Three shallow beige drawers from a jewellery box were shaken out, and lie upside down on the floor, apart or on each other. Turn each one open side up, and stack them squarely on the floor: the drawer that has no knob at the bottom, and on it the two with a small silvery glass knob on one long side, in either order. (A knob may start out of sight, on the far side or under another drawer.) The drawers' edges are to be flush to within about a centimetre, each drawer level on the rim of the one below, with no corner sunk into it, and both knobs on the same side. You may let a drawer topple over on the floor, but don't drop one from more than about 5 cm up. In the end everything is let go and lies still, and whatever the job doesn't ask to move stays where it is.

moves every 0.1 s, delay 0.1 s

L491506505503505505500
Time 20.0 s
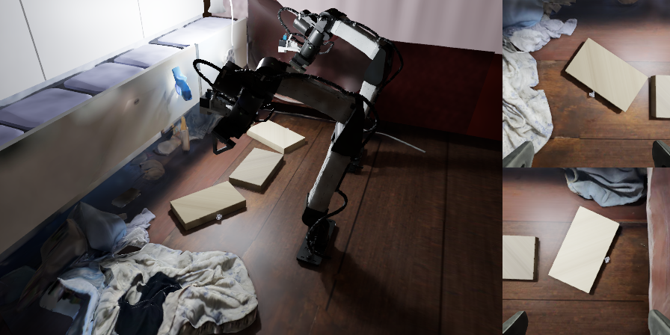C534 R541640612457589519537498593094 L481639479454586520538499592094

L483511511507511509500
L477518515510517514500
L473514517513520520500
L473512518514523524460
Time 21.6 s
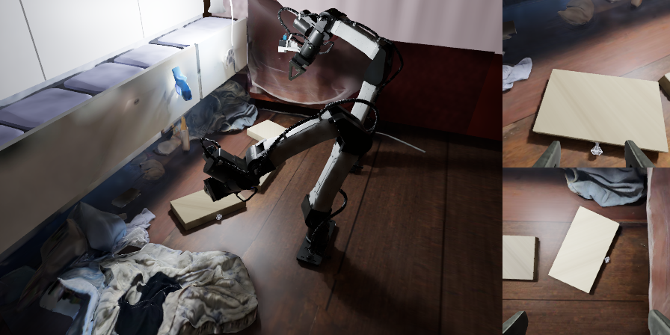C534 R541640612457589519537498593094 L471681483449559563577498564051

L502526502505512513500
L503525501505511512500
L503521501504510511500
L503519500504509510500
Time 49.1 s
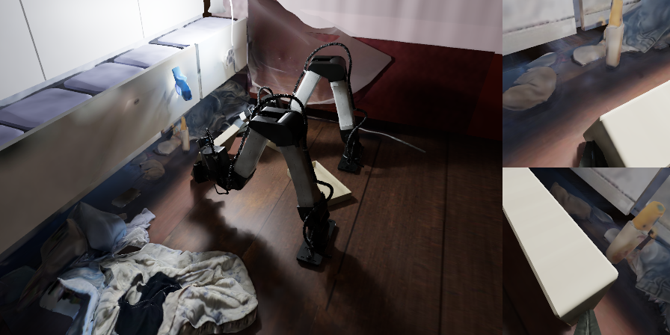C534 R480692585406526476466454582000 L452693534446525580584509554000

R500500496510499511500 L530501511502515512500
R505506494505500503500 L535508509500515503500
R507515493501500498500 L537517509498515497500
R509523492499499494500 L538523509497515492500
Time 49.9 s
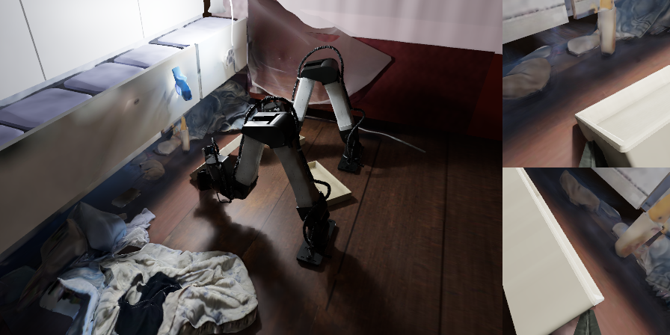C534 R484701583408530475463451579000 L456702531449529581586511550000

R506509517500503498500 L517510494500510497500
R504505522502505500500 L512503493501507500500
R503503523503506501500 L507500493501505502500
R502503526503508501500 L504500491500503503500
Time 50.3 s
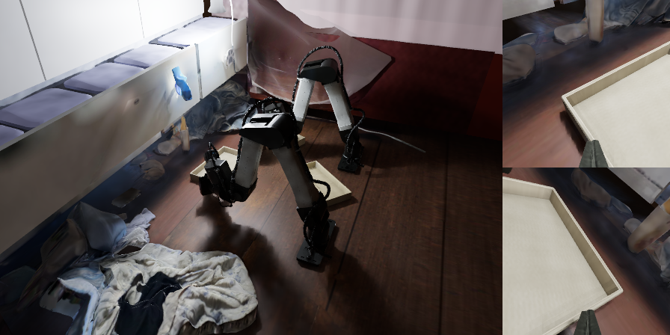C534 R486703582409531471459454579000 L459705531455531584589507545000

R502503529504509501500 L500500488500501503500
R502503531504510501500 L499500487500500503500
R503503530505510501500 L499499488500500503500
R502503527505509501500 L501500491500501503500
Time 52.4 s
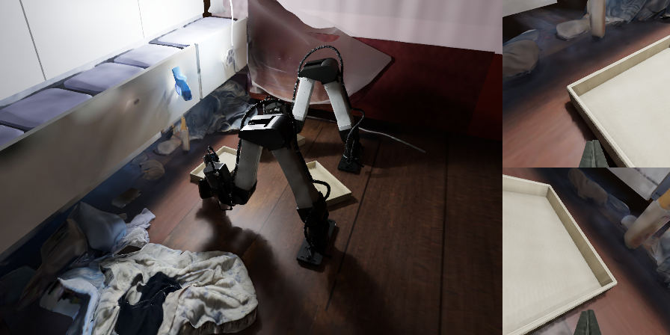C534 R487703584410531470459456580000 L458706527455531584589508545000

R499500511502504500500
R498499515502506501500
R498499514502506501500
R498499514502506501500
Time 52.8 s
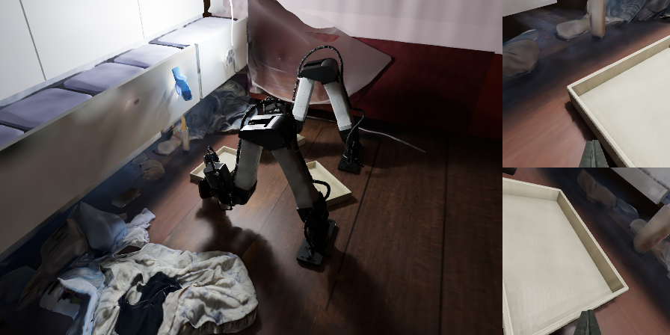C534 R487703581411531467456457579000 L458706527455531584589508545000

R498498514502506501500
R504492511501506498540 L513497493498504499500
R510486508501506495540 L527494486496508498500
R510484508501506495531 L528493486496508498500
R517481502502504496512 L526480485497509503500
R525485496503501494508 L524475485498509506500
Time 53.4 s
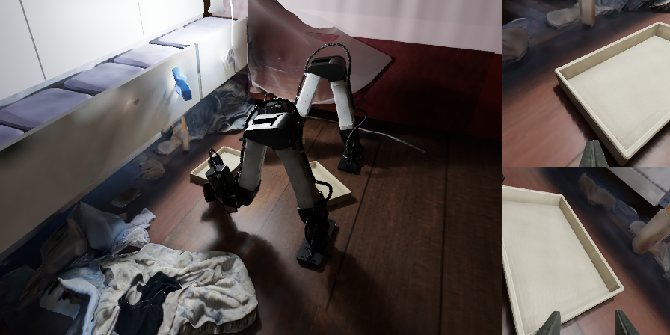C534 R490697580412533467455458579048 L465706523460536584591507540000

R523492496503501494500 L521480487498507505500
R520492497506498495500 L517482489498506504500
R519497498508495493500 L515486492498506504500
R524500496510493491500 L517487491498506503500
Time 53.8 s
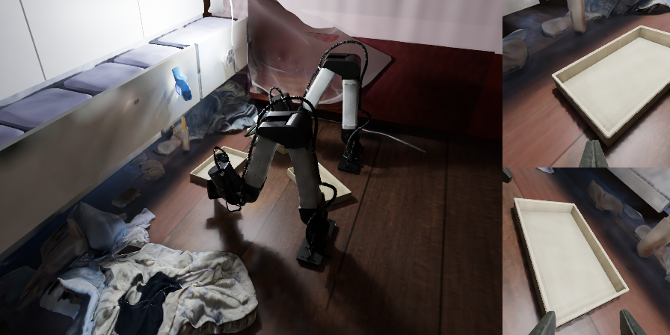C534 R496694577415537464450461577050 L469702520462536585592511536000

R526497495511492492500 L518487490499506503500
R526497495511492493500 L519487490499506503500
R527498495512491492500 L519487490498506503500
R528499494513491492500 L520487490498506503500
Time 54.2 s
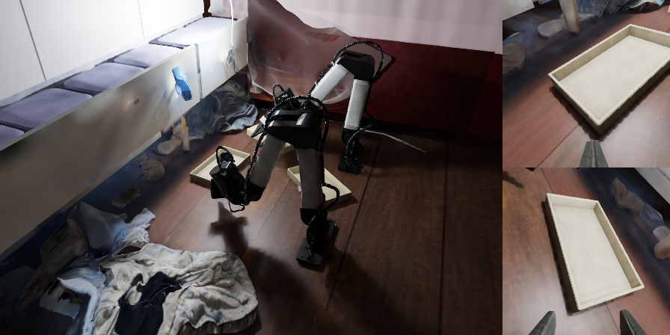C534 R504692573422546458440460569050 L472699516464537586593514533000

R529498493513490492500 L520488491498507502500
R530497492514490492500 L522490490498507501500
R531498492514490492500 L523492490498507501500
R534500491515489491500 L525492489498507501500
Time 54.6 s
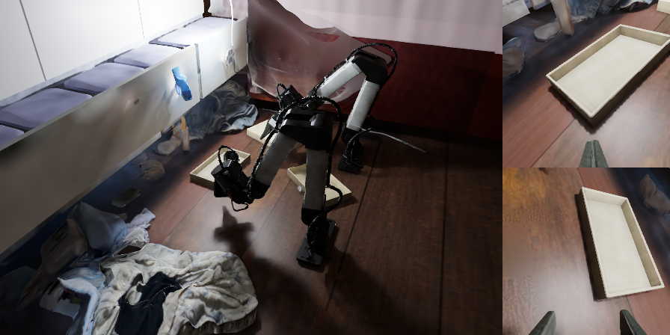C534 R513691568431556454429461558050 L476696513466538586594518529000

R537501491516489490500 L525492490498508501500
R540503491517488489500 L526491489498508501500
R542504492518488489500 L527492490498508501500
R532505498515492491500 L523494493499507500500
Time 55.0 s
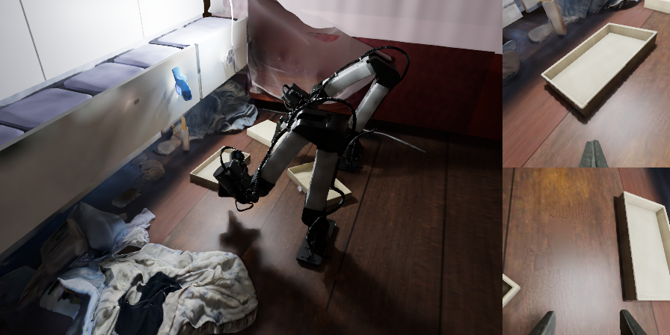C534 R525690561444565450418462543050 L481694510469540587595521524000

R533506498516492491500 L524495493499507500500
R534506497517491491500 L525495492498508500500
R530503498516491493500 L523493492499507501500
R532503498517491493500 L524492492499507501500
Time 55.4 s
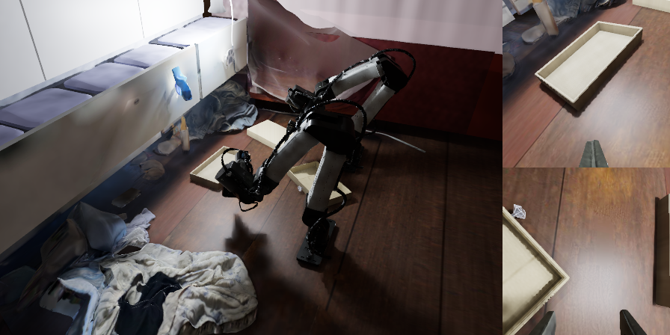C534 R537692554458576450409467526050 L486693507473542587595524518000

R534505497518490492500 L524491492499508501500
R528504499516492494500 L521491494499507501500
R529505499517491494500 L520489494499507502500
R530506498518490493500 L519487494499508503500
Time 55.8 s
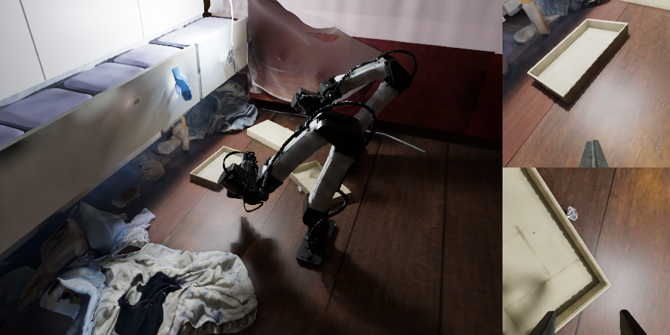C534 R546693550469582452405472512050 L490693504476544586596525514000

R523504500516492495500 L515486495500506503500
R523504500516492494500 L514484496500507504500
R524506500516493494500 L516484495500507504500
R527507495517489492500 L516483494499508505500
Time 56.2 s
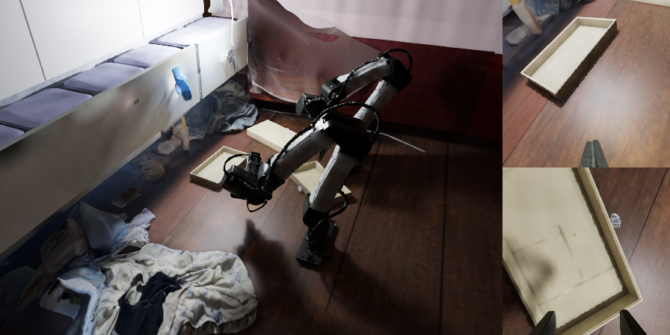C534 R556695544482589457403478494050 L493692502479546586596528509000

R528510495518488491500 L516483494498508506500
R522511497518489491500 L516484496498509505500
R518512498518488491500 L516485496498509505500
R509513497515490494500 L515486497499508505500
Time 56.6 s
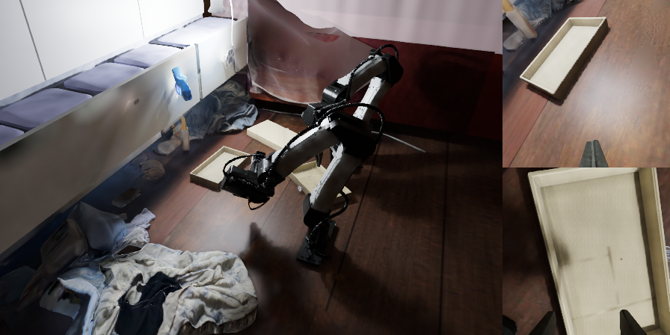C534 R568699537502595468405492470050 L496690500482549585594534500000

R502512495512490497500 L514485497499507505500
R495516498508495501500 L510485499501505504500
R489517500505498504500 L506485500502503503500
R486517502503501506500 L504486501502502503500
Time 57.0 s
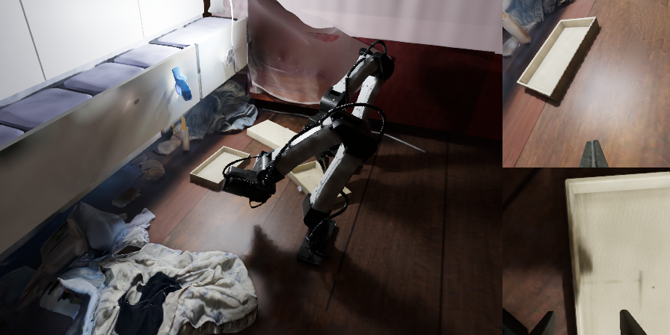C534 R571703534511596474408500461050 L498690499484551585592538495000

R489516505504501505500 L504486501502501502500
R493516509505501503500 L503486501503501502500
R495514510506501502500 L503487501503501501500
R497514512507501502500 L504488501
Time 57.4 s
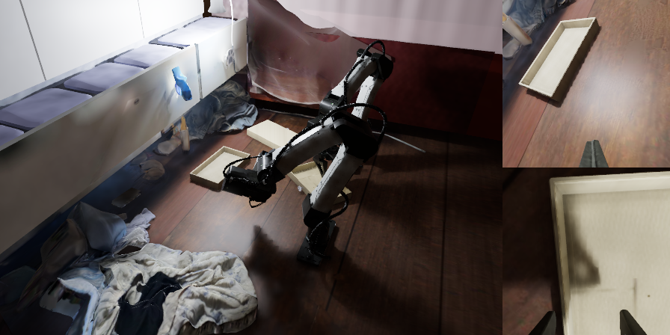C534 R570707533510596473408498460050 L498689499483550585592540495000

R498514513507501501500 L504488502
R498514513507501501500 L504488502
R499514514507501500500 L503488502
R498513513507501501500 L504488502
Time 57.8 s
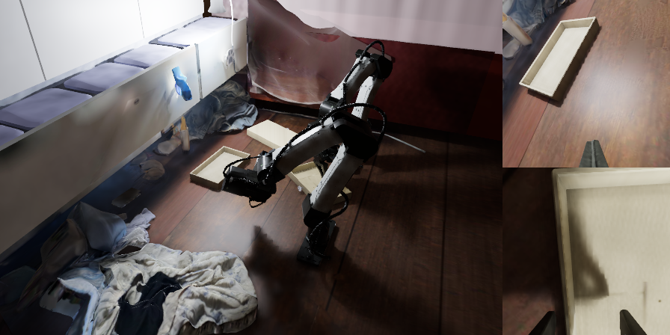C534 R571709534511596474408500460050 L498689499483550585592540495000

R497510512507501501500 L504488502
R496508511506501502500 L504488502
R495506511506501502500 L503488502
R495506511506501502500 L504488502
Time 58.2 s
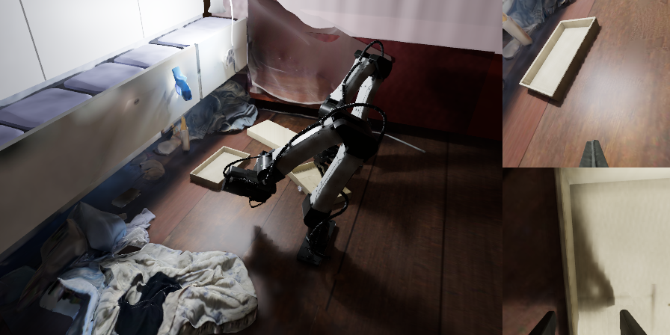C534 R571710534512596475408501460050 L498689499483550585592540495000

R496506511506501502500 L503488502
R496506511506501502500 L503489501
R496506511506501502500 L503489501
R496506511506501502500 L503490501
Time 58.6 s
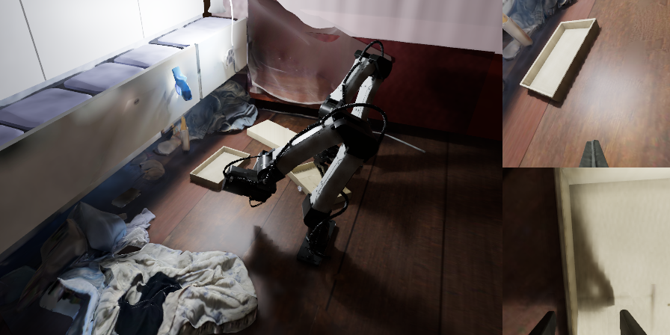C534 R571710534512596475408501460050 L498689499483550585592540495000

R496506511506501502500 L503490502
R496506510505501502500 L503490502
R497504508504501501500 L503490502
R498502505 L503490502
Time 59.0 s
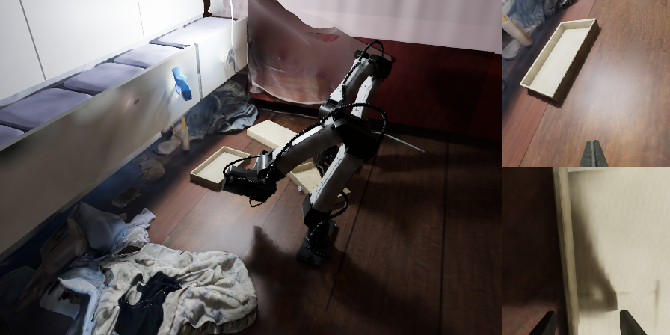C534 R571711536511597478408501461050 L498689499483550585592540495000

R498501504 L503490502
R498501503 L502492501
R498501503 L502495501
R499501503 L501498500
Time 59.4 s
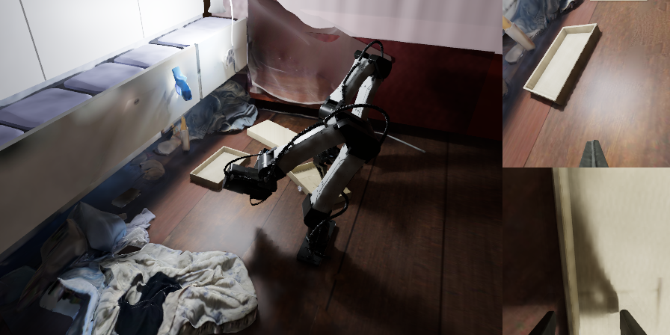C534 R571711536511597479408501461050 L498686499483549586591541495000

R499501503
R498500503
R498500503
R498500503
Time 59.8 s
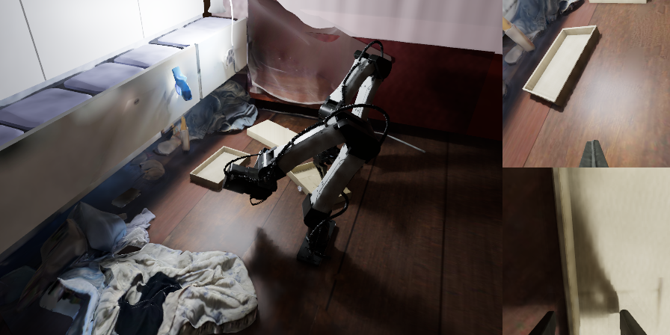C534 R571711536511597479408502461050 L498686499484548586591540495000

R499500502
R499500503
R499500502
R499500502
R499500502
R499500502
hold
R503499502500498500500
R509496503499495500500
R512495503498493500500
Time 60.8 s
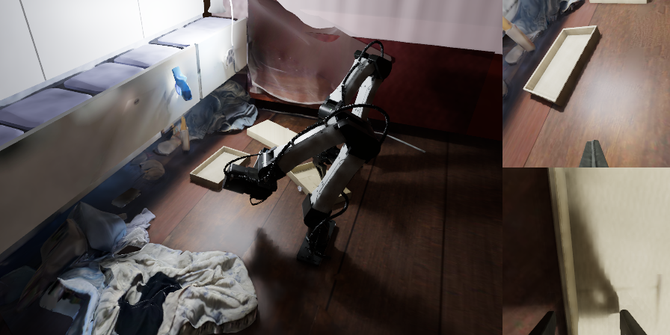C534 R570712537510597479408501461050 L498686499484548586591540495000

R512495503499494500500
R510496502499495499500
R509498502500496498500
R508498501500497498500
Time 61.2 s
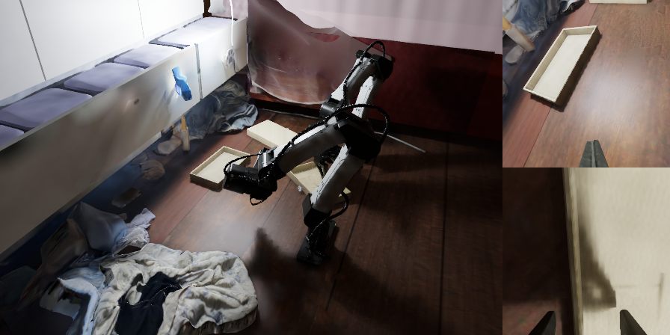C534 R571711537509597479409500459050 L498686499484548586591540495000

R508498501499497498500
R507498501499497498500
R507498501499497498500
R508498501499498498500
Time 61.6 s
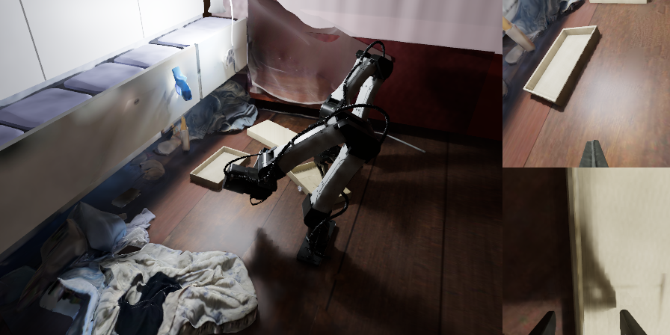C534 R571711538510597479409500458050 L498686499484548586591540495000

R508498500499498498500
R508498500
R507498500
R507498500
R507498501
R507498500
R507498500499498498460
R507497500499498498460
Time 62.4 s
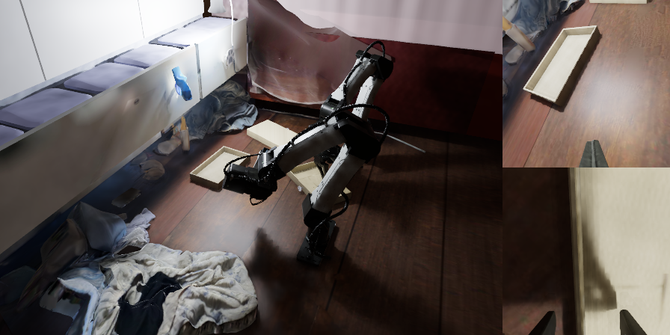C534 R571711538510597479409500458032 L498686499484548586591540495000

R507497500499498498469
R506497500499498498490
R506497499
R506497499
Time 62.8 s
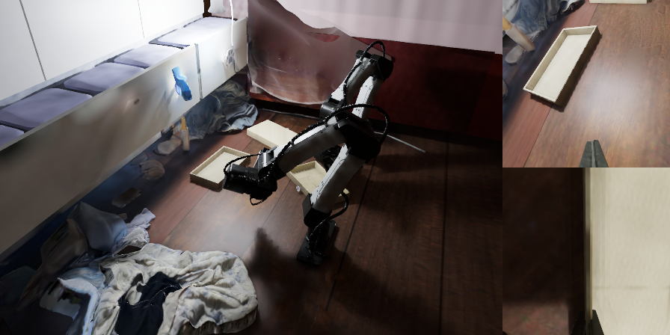C534 R572711538510597479410500457003 L498686499484548586591540495000

R506497499
R511484505501499496498
R517470510504499493498
R506455507503503495498
R491446501500508498498
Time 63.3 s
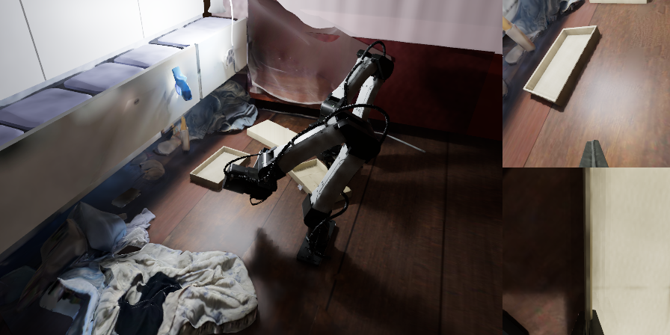C534 R574708540513597482410504457003 L498686499484548586591540495000

R474455498498512502498
R466469500497514502498
R463480501498514502498
R471487500499511501498
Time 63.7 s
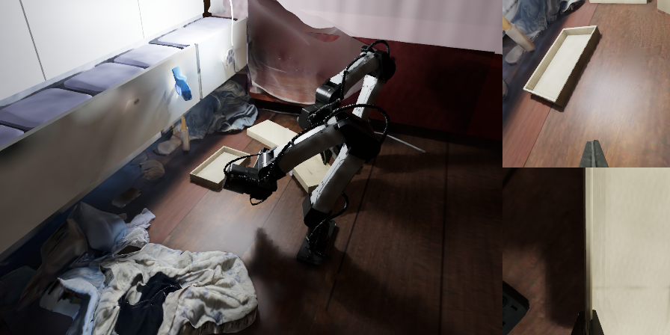C534 R565696539509597479405502468003 L498686499484548586591540495000

R468489499498510502498
R462490500498511503498
R454490501498513503498
R450491501498513504498
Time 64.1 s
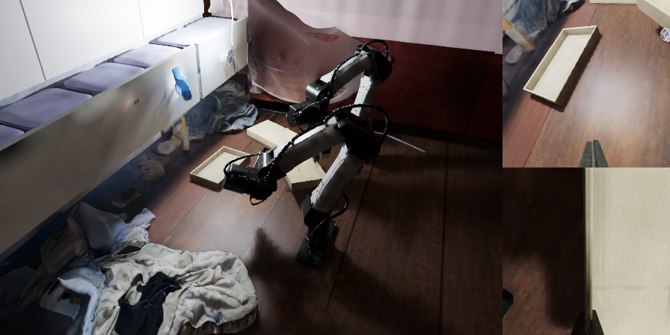C534 R556696541508597479402504480003 L498686499484548586591540495000

R447490501497512505498
R451491501498512505498
R450491502498512504498
R450491503498512503498
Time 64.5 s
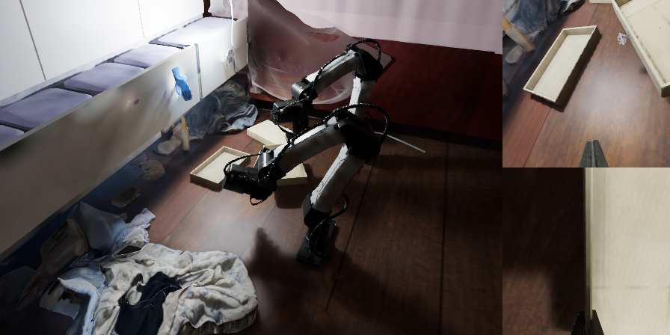C534 R542695544506598479400504493003 L498686499484548586591540495000

R453491503498512503498
R453492504499512503498
R453492504499513502498
R455492504499512502498
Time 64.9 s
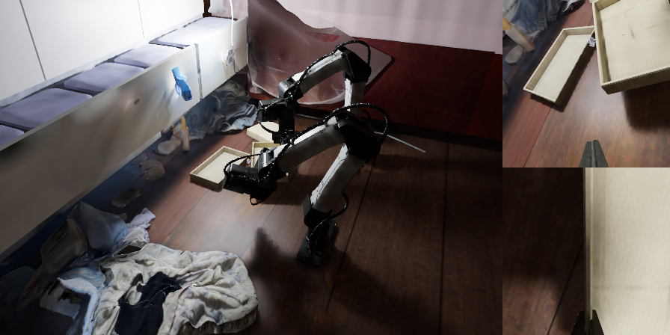C534 R529695546503598478400504504003 L498686499484548586591540495000

R455493505500513501498
R456493506500513501498
R459493505500513500498
R459494506500514500498
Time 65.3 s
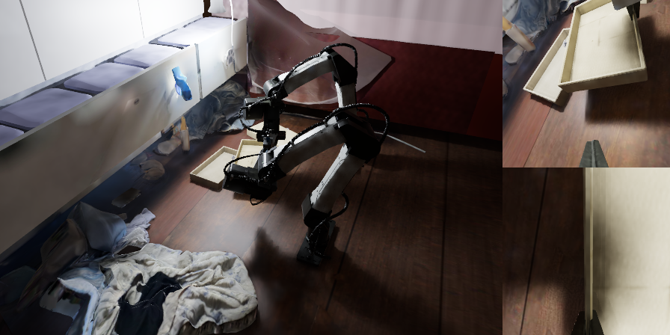C534 R513695548499598478402503517003 L498686499484548586591540495000

R459494507500515499498
R463494506500514499498
R461494506500515499498
R461494506501516499498
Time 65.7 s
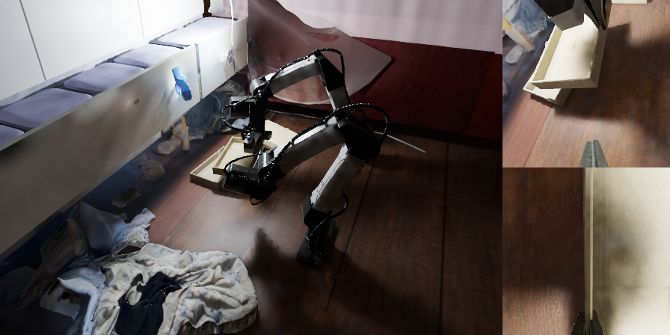C534 R500696550496598479405503530003 L498686499484548586591540495000

R466494504500515499498
R469496502500514501498
R474496501499513501498
R473495500499511502498
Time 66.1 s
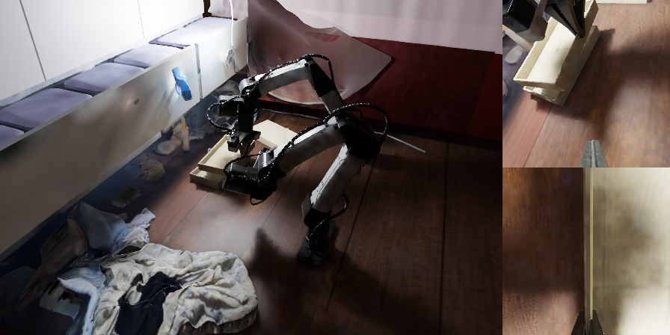C534 R490696551493598480409502541003 L498686499484548586591540495000

R474495500499510503498
R478496501499509503498
R485496501500507502498
R490499500500505502498
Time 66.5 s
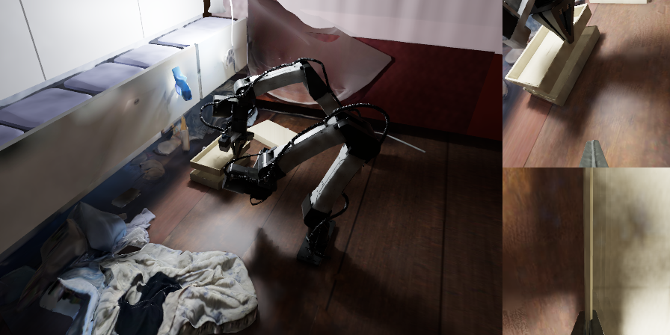C534 R484696551490597480412501548003 L498686499484548586591540495000

R493501499500503501498
R495503499
R496506499
R497509499499501500498
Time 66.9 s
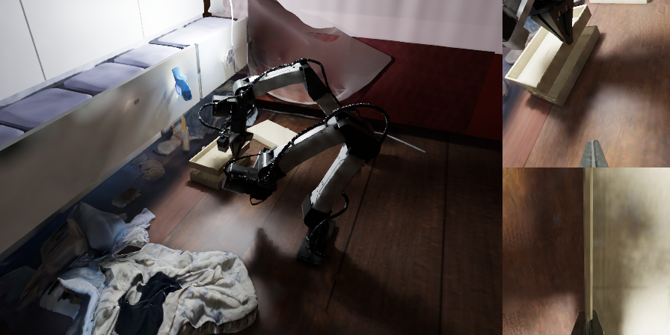C534 R484696551490598480413501549003 L498686499484548586591540495000

R498510498
R495507498
R494505498
R493503498
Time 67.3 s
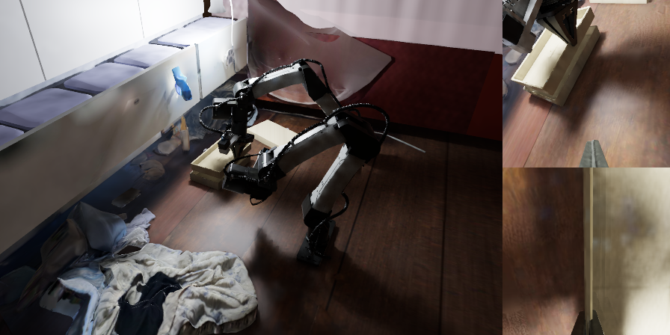C534 R485698551492598480413503549003 L498686499484548586591540495000

R493503498
R494503498
R494503498
R494503498
R494502498
R494502498
R494502498
R494502498
R494502498
R494502498
R496501498
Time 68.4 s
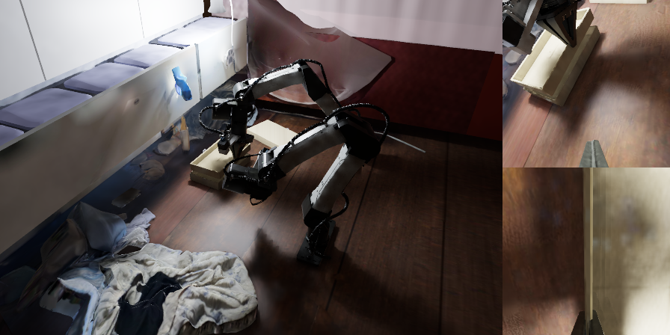C534 R485699551491598480413502549003 L498686499484548586591540495000

R497500499
R498498499
R498498499
R498499498
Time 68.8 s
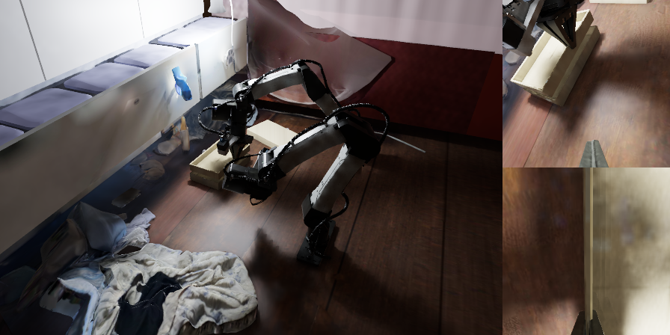C534 R484699551491598480413502549003 L498686499484548586591540495000

R498499499
R499499499
R499499499
R499499499
R499499499
R499499499
R499499499
R499499499
R500501500
R500504501499500502498
R501505501
R500504500
R497499499499499503498
R499497499
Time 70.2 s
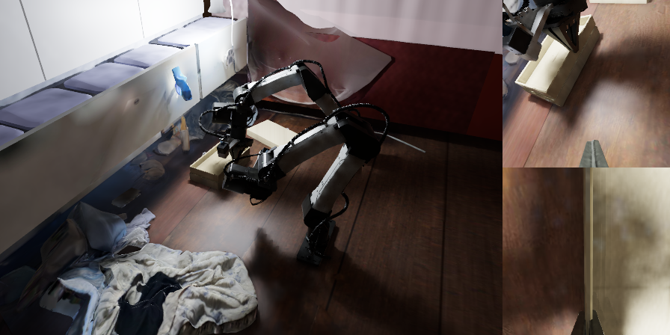C534 R484703552490597480413501549003 L498686499484548586591540495000

R501497500
R502496500
R503495500
R503495500
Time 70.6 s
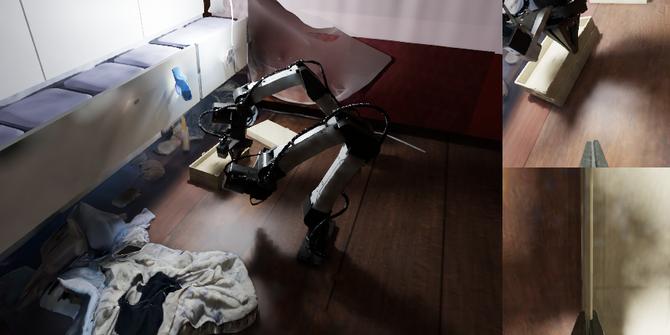C534 R483703552489597480413501549003 L498686499484548586591540495000

R503495499
R503495499
R503495499
R503495500
R503495500
R503495500
R503495499
R503495499
R504495499
R505495498
R505495498
R506495498
R505494498499499500540
R505494498499499500540
R512478505500499498529
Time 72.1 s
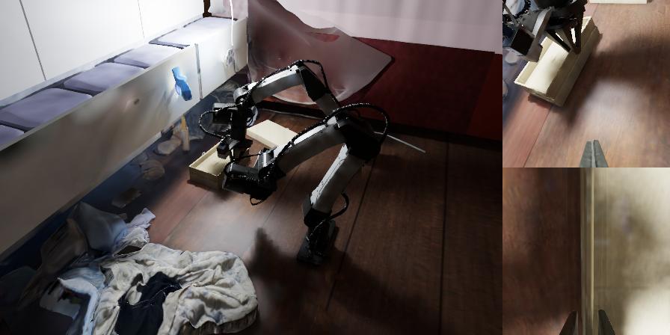C534 R484704552489597480413501549041 L498686499484548586591540495000

R520463513500498496505
R526457524501500496507
R527452532502501499506
R528452535503501501500
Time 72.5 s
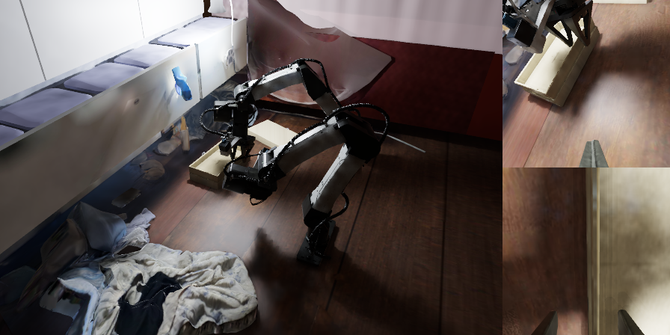C534 R487701556493598481414504551049 L498686499484548586591540495000

R524465524503499501500
R528478525504498498500
R531487529504499497500
R535488536505500497500
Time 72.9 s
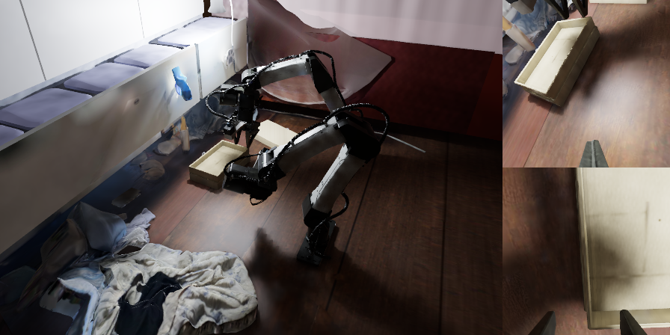C534 R491692565490598482416502554050 L498686499484548586591540495000

R535485541505501498500
R533483541506500500500
R533486538505499500500
R526489525504498499500
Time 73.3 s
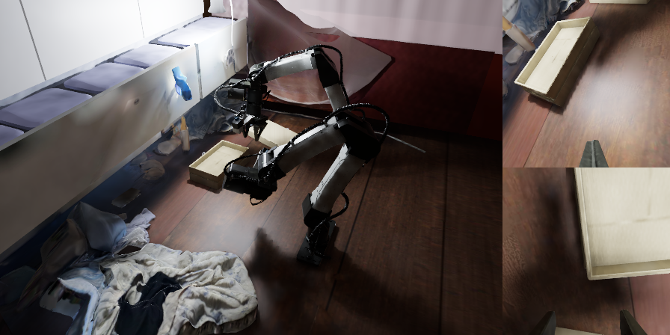C534 R500691578492599485419502559050 L498686499484548586591540495000

R525491526504498499500
R526493528505498499500
R532494533505498499500
R525491528505498500500
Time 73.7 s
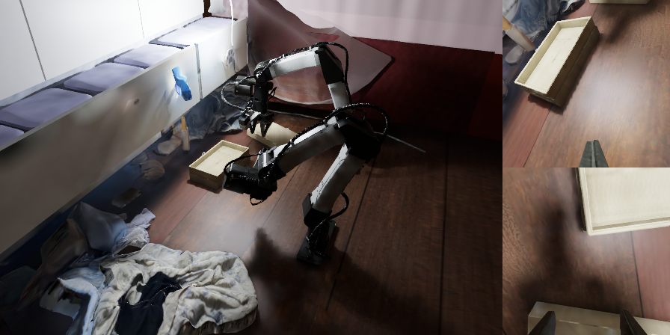C534 R508692589494599487421503561050 L498686499484548586591540495000

R523491528505498501500
R523494529505498501500
R529497533505498500500
R522495528505498500500
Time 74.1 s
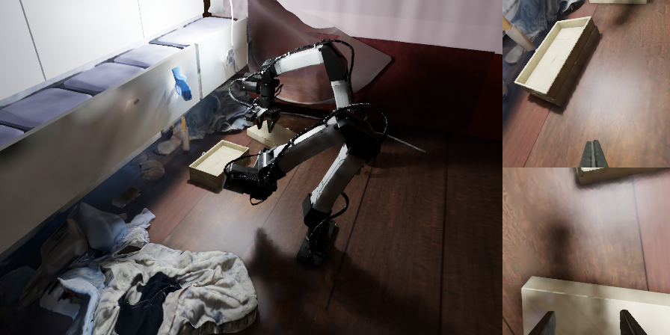C534 R514693597495599489422503563050 L498686499484548586591540495000

R521495528506498500500
R522496528506498500500
R527498533506498500500
R523496528505499500500
